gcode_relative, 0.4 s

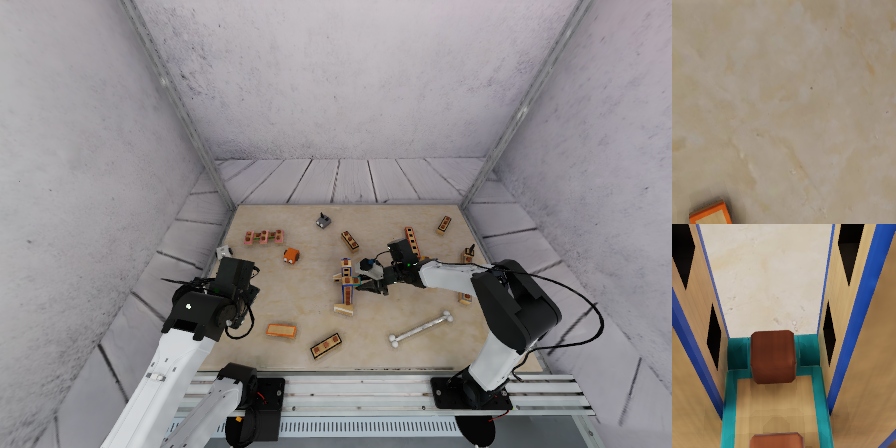R 295 -17 80, -1 86 -52, 100 0 -2, 31. L 195 318 192, 45 22 -86, 84 -42 34, 51. Camera -43 62 784, 65 0 -76, 0 -100 0

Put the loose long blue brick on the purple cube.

T1 G91 G1 X0.4 Y0.7 Z0.1 A-0.1 B-0.2 C0.1 S0.0
T2 G91 G1 X0.0 Y0.0 Z0.0 A0.0 B0.0 C0.0 S51.6
